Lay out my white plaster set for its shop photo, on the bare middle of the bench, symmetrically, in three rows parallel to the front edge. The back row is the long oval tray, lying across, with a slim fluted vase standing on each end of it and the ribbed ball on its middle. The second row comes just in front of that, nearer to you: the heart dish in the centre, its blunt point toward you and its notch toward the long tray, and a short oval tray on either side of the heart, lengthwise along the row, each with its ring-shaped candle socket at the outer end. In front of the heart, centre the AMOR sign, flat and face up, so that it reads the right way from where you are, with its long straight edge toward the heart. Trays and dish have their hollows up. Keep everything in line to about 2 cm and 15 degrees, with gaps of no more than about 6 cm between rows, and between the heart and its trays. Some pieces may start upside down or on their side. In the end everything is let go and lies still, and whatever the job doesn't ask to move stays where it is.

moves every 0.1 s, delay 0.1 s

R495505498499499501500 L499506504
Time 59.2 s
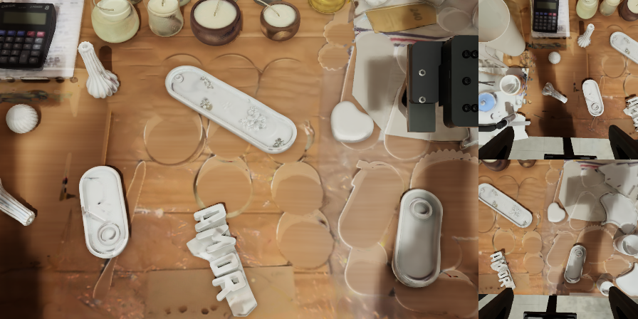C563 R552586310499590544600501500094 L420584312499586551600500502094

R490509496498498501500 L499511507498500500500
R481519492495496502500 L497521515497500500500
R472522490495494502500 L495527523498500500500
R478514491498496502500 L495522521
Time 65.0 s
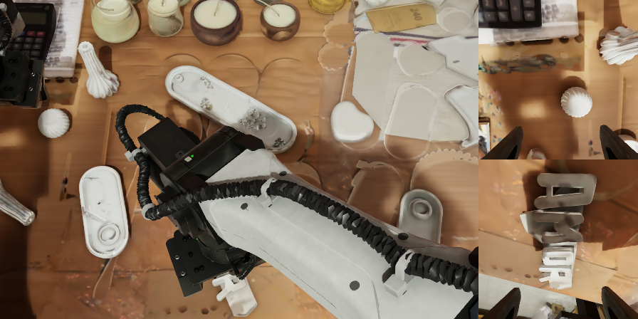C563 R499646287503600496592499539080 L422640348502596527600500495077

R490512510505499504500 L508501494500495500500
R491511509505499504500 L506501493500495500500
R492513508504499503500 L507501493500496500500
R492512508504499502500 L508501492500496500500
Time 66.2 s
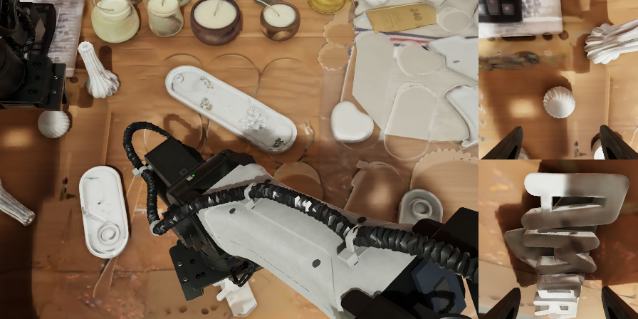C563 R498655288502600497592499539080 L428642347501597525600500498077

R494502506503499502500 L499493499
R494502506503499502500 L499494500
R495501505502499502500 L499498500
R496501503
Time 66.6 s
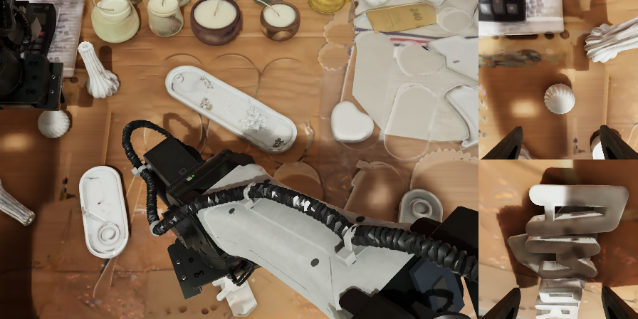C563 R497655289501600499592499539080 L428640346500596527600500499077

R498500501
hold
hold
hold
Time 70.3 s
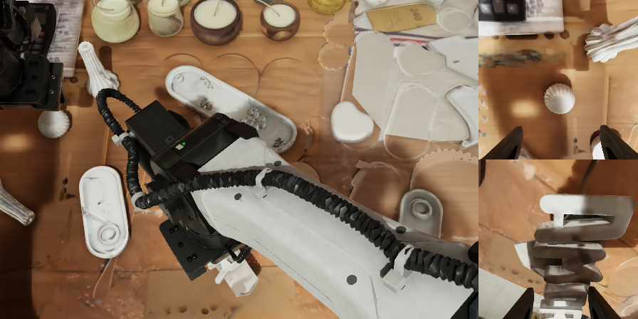C563 R494642293498600502581500559053 L428640346500596527600500499077

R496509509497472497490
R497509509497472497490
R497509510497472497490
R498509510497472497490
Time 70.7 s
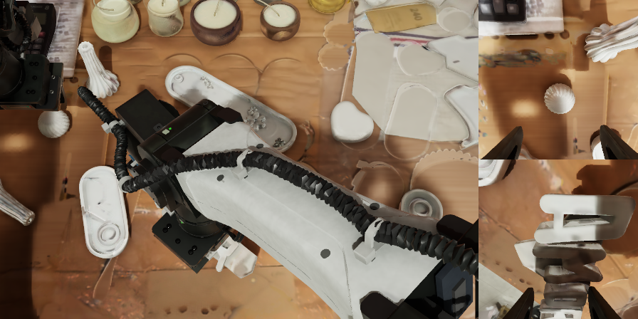C563 R492642296499600502561499579053 L428640346500596527600500499077

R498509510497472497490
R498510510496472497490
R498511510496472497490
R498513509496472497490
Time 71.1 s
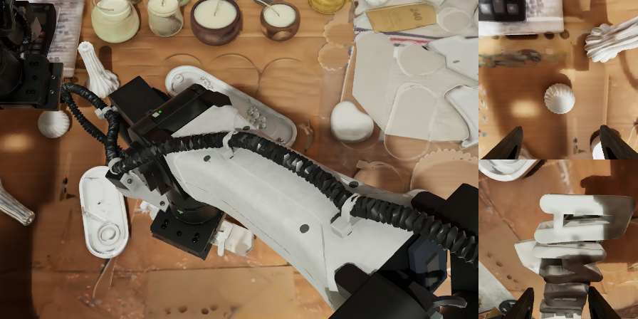C563 R490642299499600502537498593053 L428640346500596527600500499077

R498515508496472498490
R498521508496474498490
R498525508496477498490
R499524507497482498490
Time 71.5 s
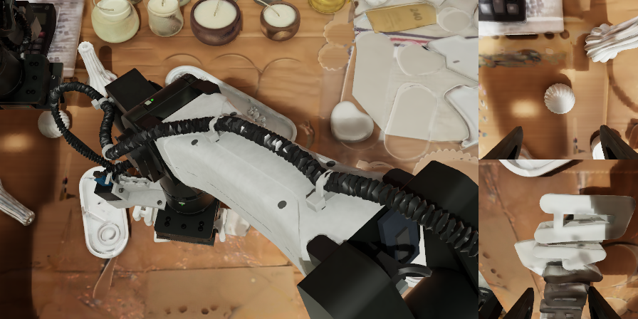C563 R489644302500600501511499599053 L428640346500596527600500499077

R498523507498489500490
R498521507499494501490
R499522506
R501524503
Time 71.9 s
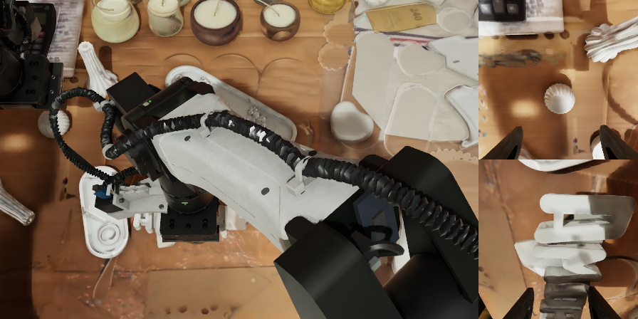C563 R488647303501600500499500600053 L428640346500596527600500499077

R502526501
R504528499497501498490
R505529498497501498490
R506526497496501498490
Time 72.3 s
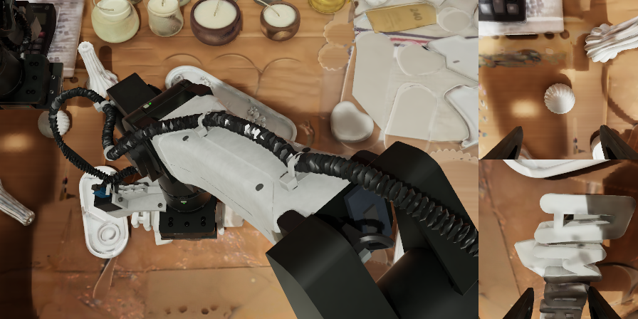C563 R487649304499600502498498600053 L428640346500596527600500499077

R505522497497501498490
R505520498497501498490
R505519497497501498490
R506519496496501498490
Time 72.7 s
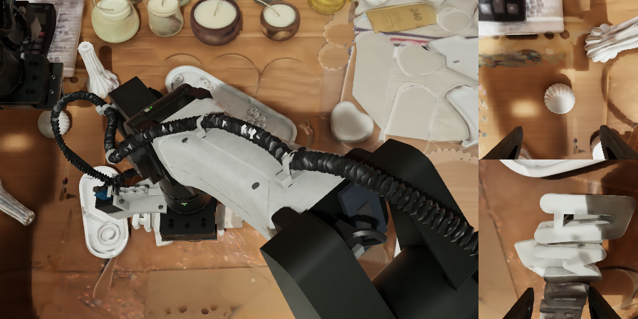C563 R487650305499600502498498600053 L428640346500596527600500499077

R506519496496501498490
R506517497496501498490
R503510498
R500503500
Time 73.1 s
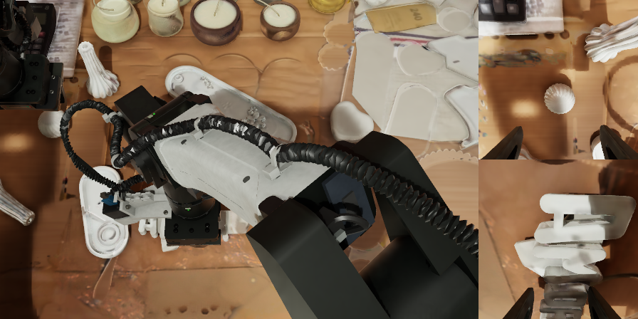C563 R489654304502600499498501600053 L428640346500596527600500499077

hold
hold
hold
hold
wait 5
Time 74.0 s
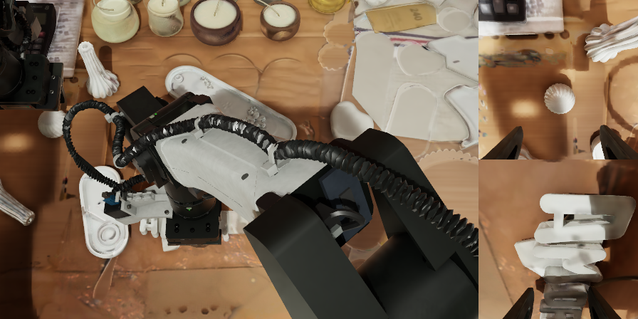C563 R489655304501600499499501600053 L428640346500596527600500499077

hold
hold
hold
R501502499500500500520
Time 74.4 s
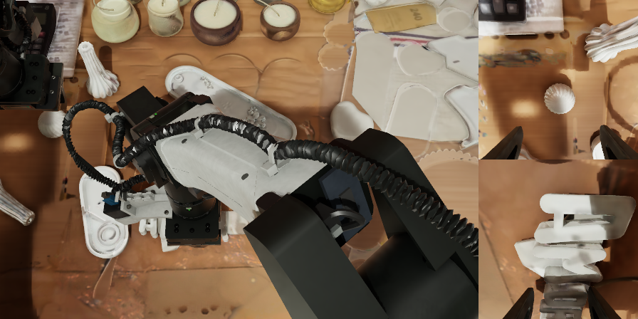C563 R489655304501600498499502600053 L428640346500596527600500499077

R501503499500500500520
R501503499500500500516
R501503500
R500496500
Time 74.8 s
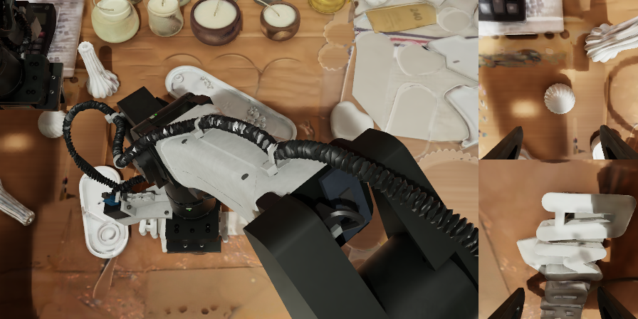C563 R489655304501600498499502600072 L428640346500596527600500499077

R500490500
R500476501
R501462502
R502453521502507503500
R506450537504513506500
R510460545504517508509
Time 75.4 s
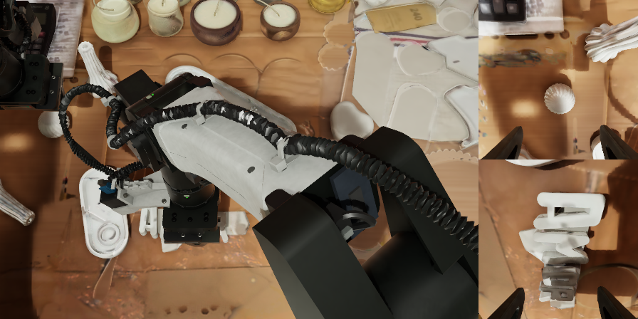C563 R489648307500600498502502600072 L428640346500596527600500499077

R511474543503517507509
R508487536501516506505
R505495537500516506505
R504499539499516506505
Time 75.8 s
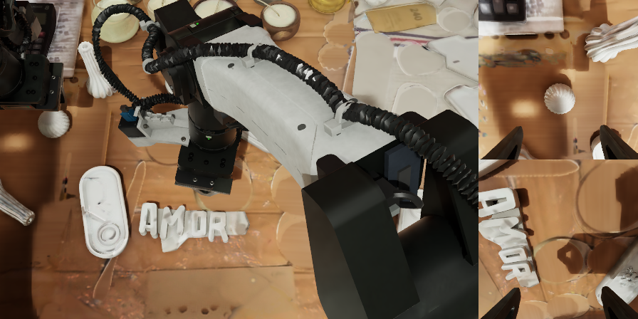C563 R493640322492600504518497598081 L428640346500596527600500499077

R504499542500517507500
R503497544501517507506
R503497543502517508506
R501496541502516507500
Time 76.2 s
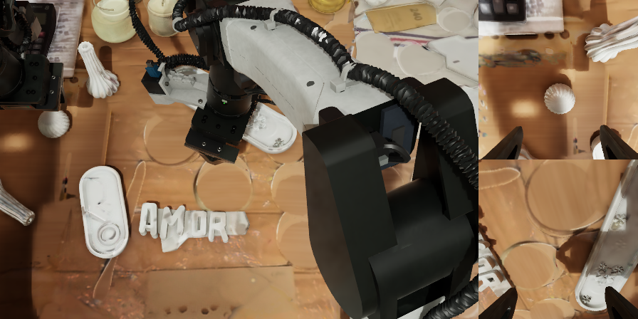C563 R497641335487599507534498594088 L428640346500596527600500499077

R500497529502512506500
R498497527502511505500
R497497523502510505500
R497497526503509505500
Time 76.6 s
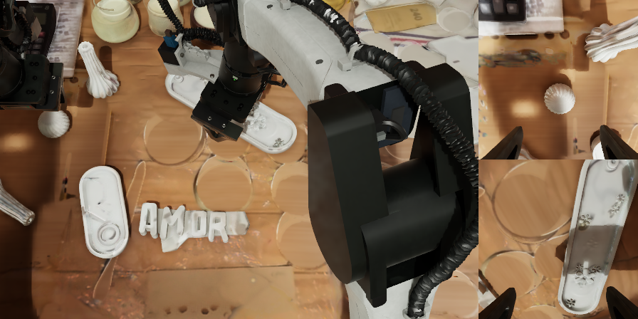C563 R499640344483598510544499590089 L428640346500596527600500499077

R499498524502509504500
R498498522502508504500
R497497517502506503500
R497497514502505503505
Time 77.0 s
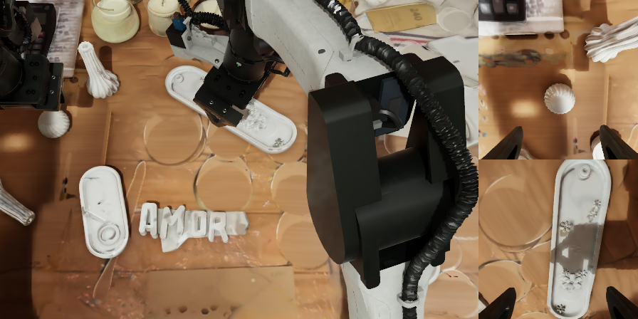C563 R500641349482598512550499587089 L428640346500596527600500499076

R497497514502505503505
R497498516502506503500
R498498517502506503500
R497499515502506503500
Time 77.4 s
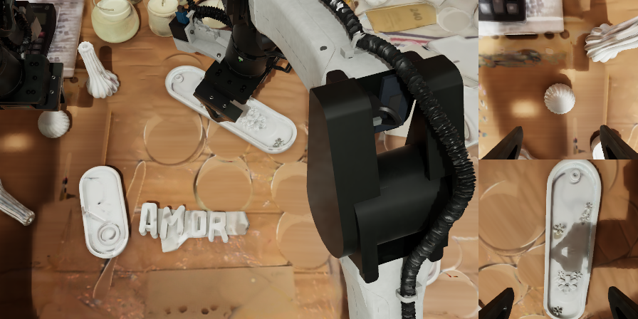C563 R500640351480597513552499585093 L428640346500596527600500499076

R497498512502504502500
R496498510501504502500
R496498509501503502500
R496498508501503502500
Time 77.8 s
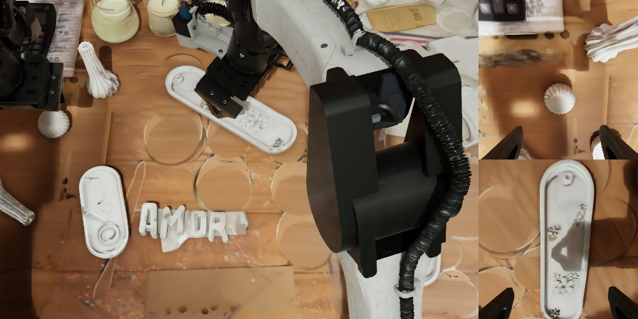C563 R500640353480597514554499584093 L428640346500596527600500499076

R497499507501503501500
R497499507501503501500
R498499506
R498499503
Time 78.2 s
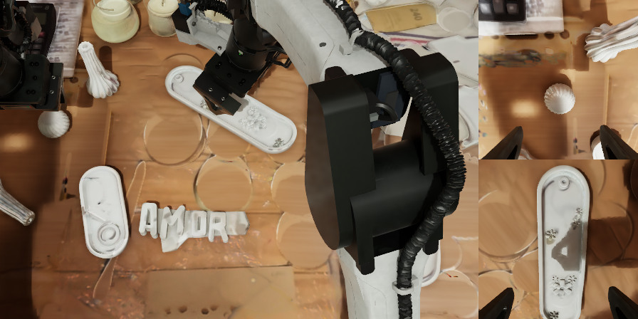C563 R500640354479597515555499583093 L428640346500596527600500499076

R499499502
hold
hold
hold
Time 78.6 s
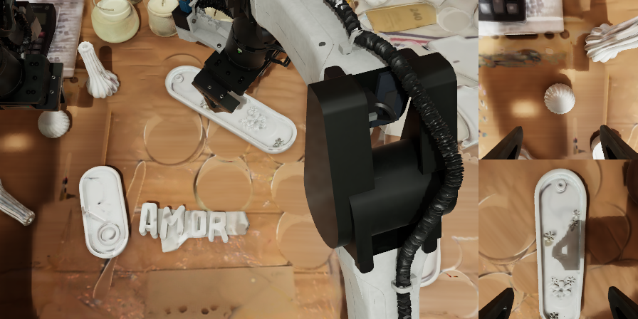C563 R499640355479597515557499583093 L428640346500596527600500499076

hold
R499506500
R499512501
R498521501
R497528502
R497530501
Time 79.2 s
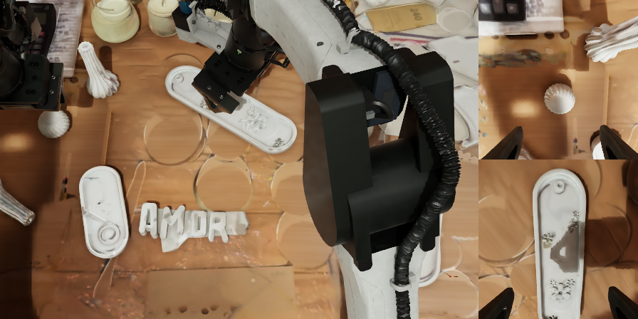C563 R499642355479597515557499582093 L428640346500596527600500499076

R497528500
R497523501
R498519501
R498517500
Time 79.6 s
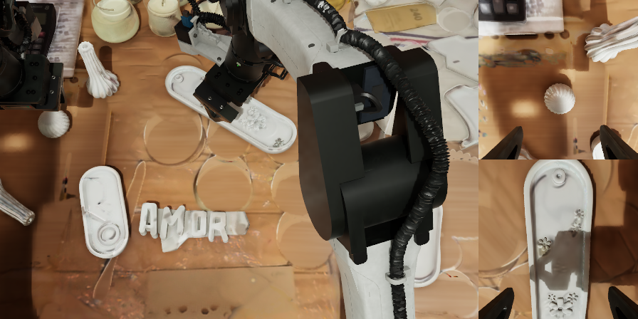C563 R499648356479597515557500582093 L428640346500596527600500499076

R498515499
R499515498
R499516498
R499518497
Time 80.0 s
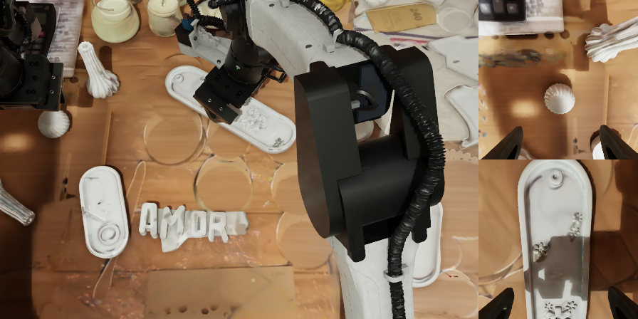C563 R499651357479597516557499582093 L428640346500596527600500499076

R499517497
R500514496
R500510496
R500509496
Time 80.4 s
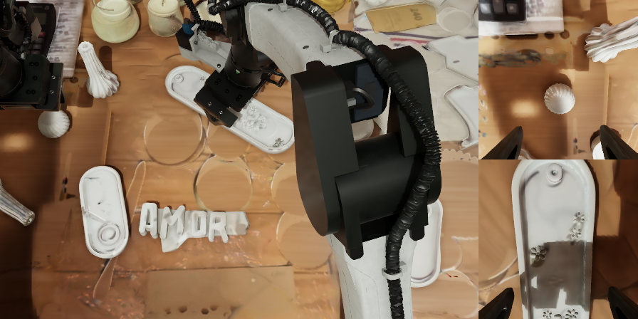C563 R499653357479597515557499582093 L428640346500596527600500499076

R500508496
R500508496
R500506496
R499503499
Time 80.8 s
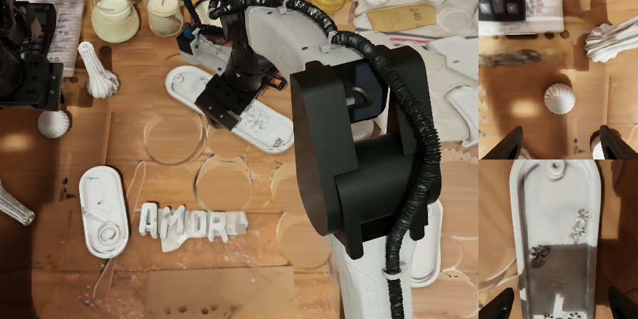C563 R499655356479597515557500582093 L428640346500596527600500499076

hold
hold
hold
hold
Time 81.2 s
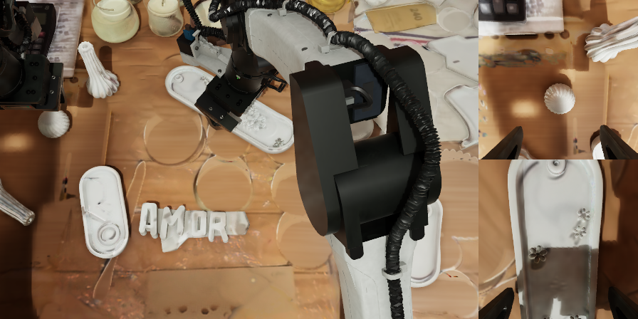C563 R499655357479597515557499582093 L428640346500596527600500499076

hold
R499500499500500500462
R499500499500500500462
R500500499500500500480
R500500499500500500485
